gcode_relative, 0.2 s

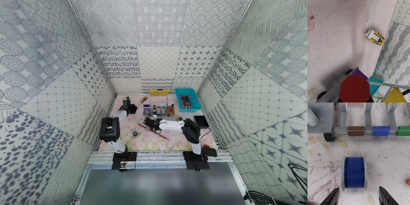R 289 41 72, 62 -3 -78, -1 -100 3, 54. L 454 249 101, 67 -34 -67, 71 1 71, 18. Camera -113 57 887, 63 -1 -77, -1 -100 0

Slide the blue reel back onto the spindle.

T1 G91 G1 X3.7 Y-0.3 Z-4.6 A0.0 B0.0 C0.0 S53.9
T2 G91 G1 X0.0 Y0.0 Z0.0 A0.0 B0.0 C0.0 S3.6
